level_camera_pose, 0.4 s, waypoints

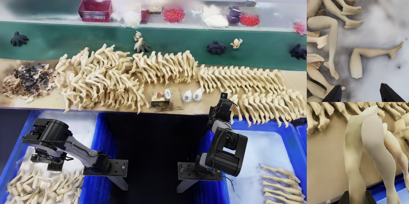R 375 888 491, 41 64 65, 91 -21 -36, 20. L -522 1032 231, -49 86 -9, -5 8 100, 49. Camera 951, 1 85 52, 100 -1 0
R594722373541564565591479464020 L370758308451586491495508600049

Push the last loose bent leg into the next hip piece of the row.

R594723373541564565591479464000 L369760307451587491495508600038
